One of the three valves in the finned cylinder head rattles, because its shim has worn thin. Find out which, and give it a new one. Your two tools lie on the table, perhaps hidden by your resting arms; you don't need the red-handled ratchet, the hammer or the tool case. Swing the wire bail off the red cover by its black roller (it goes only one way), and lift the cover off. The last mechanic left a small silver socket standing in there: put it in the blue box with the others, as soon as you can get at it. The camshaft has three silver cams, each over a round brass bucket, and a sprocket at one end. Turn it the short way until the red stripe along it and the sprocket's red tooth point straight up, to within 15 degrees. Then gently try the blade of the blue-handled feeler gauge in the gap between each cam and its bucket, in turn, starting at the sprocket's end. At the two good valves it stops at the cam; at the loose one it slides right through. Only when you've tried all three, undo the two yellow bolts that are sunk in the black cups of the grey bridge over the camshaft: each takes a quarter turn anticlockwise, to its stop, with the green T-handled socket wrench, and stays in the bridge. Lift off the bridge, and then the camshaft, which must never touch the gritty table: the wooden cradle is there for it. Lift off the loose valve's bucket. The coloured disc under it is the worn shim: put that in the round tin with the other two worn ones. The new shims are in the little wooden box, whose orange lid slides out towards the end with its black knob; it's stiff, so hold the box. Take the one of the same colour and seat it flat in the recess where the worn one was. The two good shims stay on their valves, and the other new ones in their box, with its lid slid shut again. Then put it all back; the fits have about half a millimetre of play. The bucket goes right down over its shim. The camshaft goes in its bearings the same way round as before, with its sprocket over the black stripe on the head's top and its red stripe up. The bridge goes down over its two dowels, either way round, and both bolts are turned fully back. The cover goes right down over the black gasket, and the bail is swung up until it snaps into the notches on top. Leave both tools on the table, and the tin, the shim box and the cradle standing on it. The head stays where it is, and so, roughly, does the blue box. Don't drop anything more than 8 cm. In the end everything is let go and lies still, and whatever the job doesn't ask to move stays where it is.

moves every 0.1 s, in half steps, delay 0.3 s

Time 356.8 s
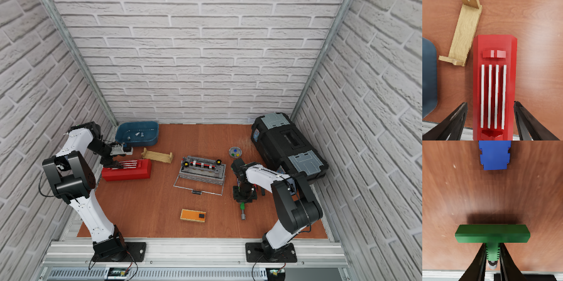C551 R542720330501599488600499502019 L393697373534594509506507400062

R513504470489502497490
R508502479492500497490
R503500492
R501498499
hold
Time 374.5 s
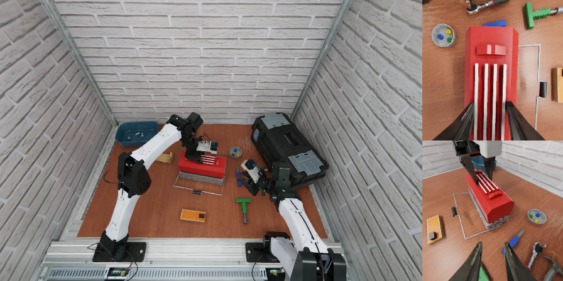C551 R535683347432547557564499577033 L493688372538592495478504402042

L499514496
L499512496
L497512497
L497512497
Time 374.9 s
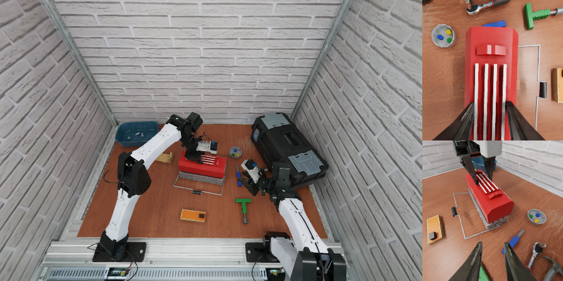C551 R535683347432547557564499577033 L493688372539592495478504402042

L497512497
L499510499
L499510499
L499510499
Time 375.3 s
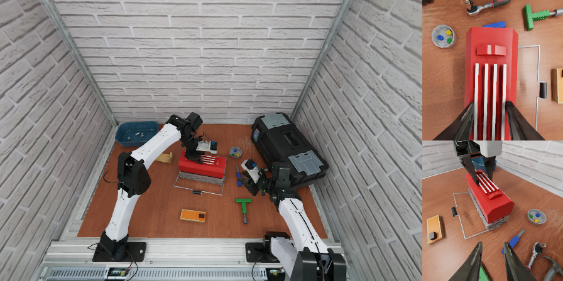C551 R535683347432547557564499577033 L493688372539592495479503402042

L499510499
L497510500
L496510501
L496510501
L496510501
L496510501
L497500503501500501490
L500490503503500497490
L494488497
L489484491
L491478487506500495490
L489472485509500492490
L489452485512500492490
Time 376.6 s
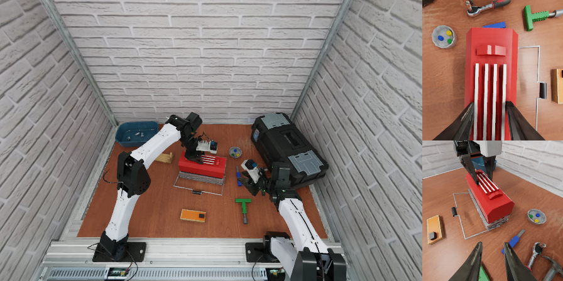C551 R535683347432547557564499577033 L493688372540591495479504402042

L489434485513500491490
L493410493516500488490
L492384494523500487490
L489360488528500483490
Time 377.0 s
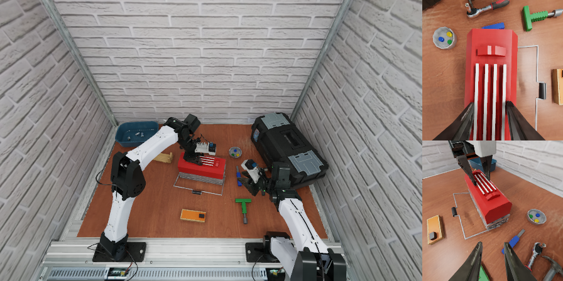C551 R535683347432547557564499577033 L492689370542591496479506403042

L487338485532500479490
L489346488532500479490
L494342487532500476490
L494344487532502476490
